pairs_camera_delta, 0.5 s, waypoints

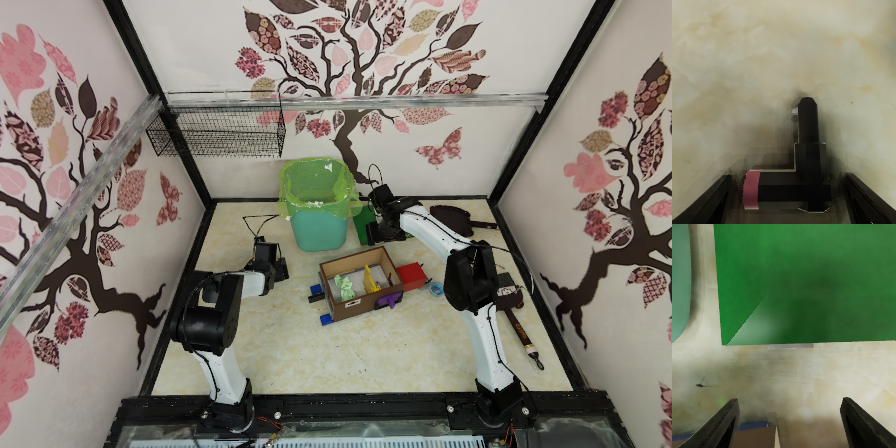R 153 47 1010, -4 33 94, 99 -14 9, 74. L -227 154 1016, -15 2 99, 97 -19 15, 81. Camera 889, -1 -64 -76

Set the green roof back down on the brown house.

R: position x=-1 y=-4 z=+23 rotation rx=+0.7 ry=-1.1 rz=-0.4 | L: position x=+0 y=+0 z=+0 rotation rx=+0.1 ry=+0.1 rz=+0.0 grip=+1
